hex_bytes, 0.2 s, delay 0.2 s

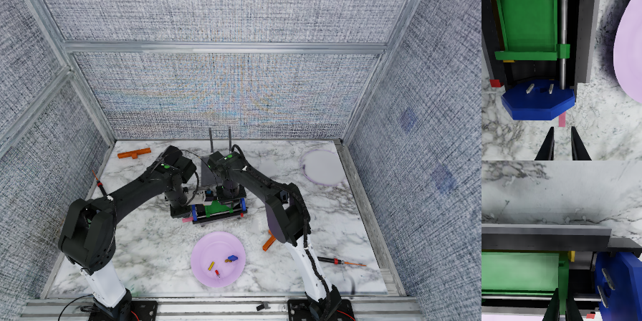R -33 826 478, -2 100 -1, 97 2 23, 7. L -193 796 423, 10 99 1, 24 -1 -97, 16. Camera 887, 0 76 65, 100 -1 0

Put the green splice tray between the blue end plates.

800800800800800800FFF800800800803806809D55
